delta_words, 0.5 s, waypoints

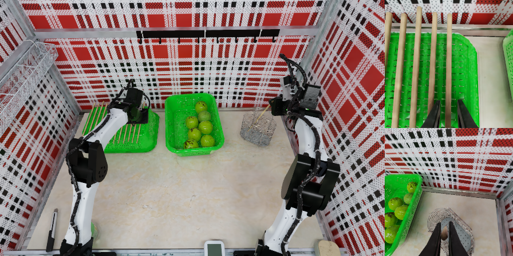R 324 631 662, -28 47 84, 96 18 22, 8. L -258 789 715, -2 82 57, 100 1 2, 20. Camera 903, -1 77 64, 100 1 0

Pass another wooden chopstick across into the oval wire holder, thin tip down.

R left 6 down 10 away 8 tipaway 1 tipleft 1 open 21 L right 1 down 4 near 1 tipnear 1 close 20
